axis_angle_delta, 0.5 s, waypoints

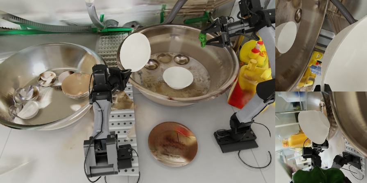R 253 -144 443, 28 86 -42, -17 -38 -91, 53. L 265 182 283, 66 -74 -16, 32 8 94, 6. Camera -436 254 944, 65 -11 -75, -16 -99 0

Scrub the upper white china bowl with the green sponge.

right position: 2.8 -2.2 -2.8; rotation: -0.70 -0.07 -0.71 11.9; gripper: 5.0
left position: 3.3 6.4 2.2; rotation: 0.79 -0.45 0.42 13.6; gripper: 0.0
